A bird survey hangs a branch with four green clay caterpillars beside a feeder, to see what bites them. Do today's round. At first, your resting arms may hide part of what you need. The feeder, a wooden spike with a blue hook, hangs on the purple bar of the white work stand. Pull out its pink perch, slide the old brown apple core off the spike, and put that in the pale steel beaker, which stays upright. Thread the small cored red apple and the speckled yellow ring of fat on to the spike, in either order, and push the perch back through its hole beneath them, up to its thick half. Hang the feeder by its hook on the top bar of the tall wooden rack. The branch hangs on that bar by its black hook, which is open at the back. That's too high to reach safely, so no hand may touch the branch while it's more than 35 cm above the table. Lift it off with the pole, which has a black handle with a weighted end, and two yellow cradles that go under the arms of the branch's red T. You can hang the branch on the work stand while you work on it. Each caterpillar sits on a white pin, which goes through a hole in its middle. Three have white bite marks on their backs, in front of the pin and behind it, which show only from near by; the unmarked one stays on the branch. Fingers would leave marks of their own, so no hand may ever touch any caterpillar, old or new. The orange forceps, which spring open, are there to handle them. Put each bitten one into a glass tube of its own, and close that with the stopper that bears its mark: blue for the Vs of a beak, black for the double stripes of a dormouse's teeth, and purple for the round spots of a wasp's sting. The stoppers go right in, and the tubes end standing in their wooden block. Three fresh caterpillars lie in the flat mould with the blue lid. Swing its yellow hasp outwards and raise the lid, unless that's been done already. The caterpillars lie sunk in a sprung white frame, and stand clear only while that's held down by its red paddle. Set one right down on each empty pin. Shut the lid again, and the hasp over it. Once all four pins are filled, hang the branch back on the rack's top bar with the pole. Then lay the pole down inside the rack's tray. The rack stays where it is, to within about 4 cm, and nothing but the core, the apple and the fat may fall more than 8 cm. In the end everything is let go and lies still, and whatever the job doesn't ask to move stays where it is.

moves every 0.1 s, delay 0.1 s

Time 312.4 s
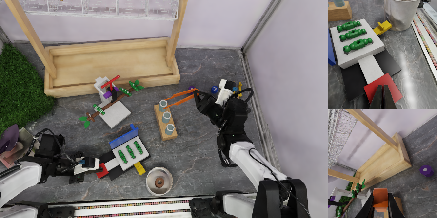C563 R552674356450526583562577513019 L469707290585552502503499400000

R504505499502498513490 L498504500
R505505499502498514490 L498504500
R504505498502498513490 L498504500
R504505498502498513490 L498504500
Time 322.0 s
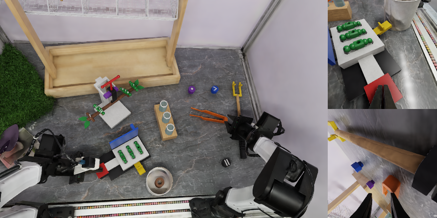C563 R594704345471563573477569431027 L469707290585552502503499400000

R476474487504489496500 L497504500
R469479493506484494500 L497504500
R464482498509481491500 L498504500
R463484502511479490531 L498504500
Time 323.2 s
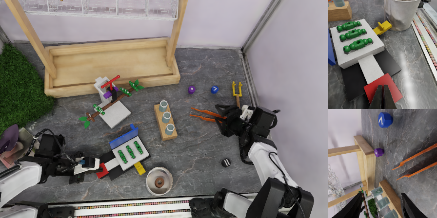C563 R575688344454552572524585454058 L469707290585552502503499400000

R478486507519476485500 L498504500
R480487508519476485500 L498504500
R481488508520476485500 L498504500
R482490507519476486500 L498504500
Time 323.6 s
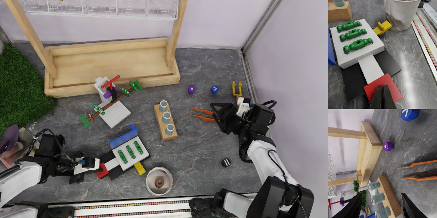C563 R570686345446548569542587473058 L469707290585552502503499400000

R482491506519476486500 L497504500
R482491506519475486500 L497504500
R482494504518475487500 L498504500
R483497503517475487500 L498504500
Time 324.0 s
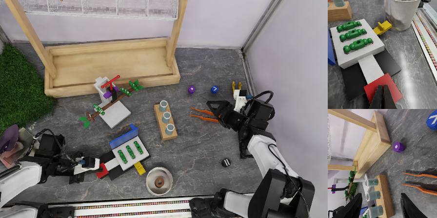C563 R567683348438544565558582500058 L469707290585552502503500400000

R484499501517475487500 L498504500
R484500500516475488500 L498504500
R485500499516475488500 L498504500
R486502498516475488500 L498504500
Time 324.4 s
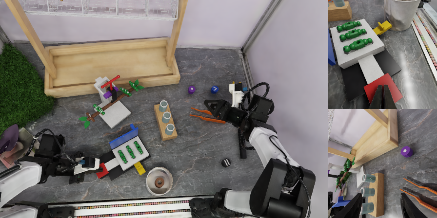C563 R566683350432544559565573521058 L469707290585552502503500400000

R486504497516475488500 L498504500
R489506496515476489500 L498504500
R491507496515476489500 L497504501
R492507495515476489500 L497504500
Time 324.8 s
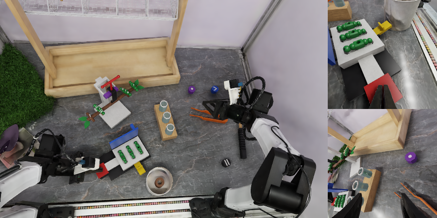C563 R565684351426545550567557547058 L469707290585552502503500400000

R493508495514476490500 L498504500
R494509494514476490500 L498504500
R495510493514476491500 L498504500
R497511491513477491500 L498504500
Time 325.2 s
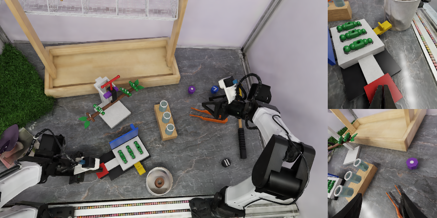C563 R565686353423549542563542566058 L469707290585552502503500400000

R499512491513477491500 L498504500
R501514491513477491500 L498504500
R503516491512478491500 L497504500
R506520490512478490500 L498504500
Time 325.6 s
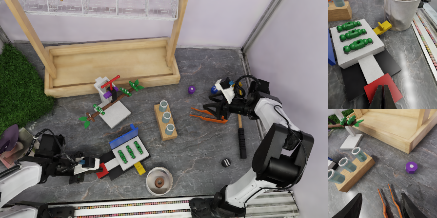C563 R567688354422552534551523583058 L469707290585552502503500400000

R509522489511478490500 L498504500
R508524490509480491500 L498504500
R506524489507483493500 L497504500
R503522488504486495500 L497504500
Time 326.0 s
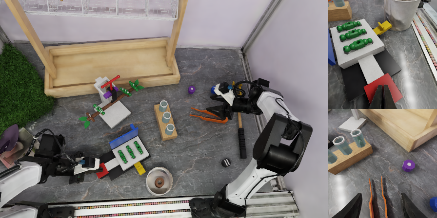C563 R571694355422557527536505593058 L469707290585552502503500400000

R500516489502490498500 L498504500
R499514491500494500500 L498504500
R497513491498496501500 L498504500
R497514492496498502500 L498504500
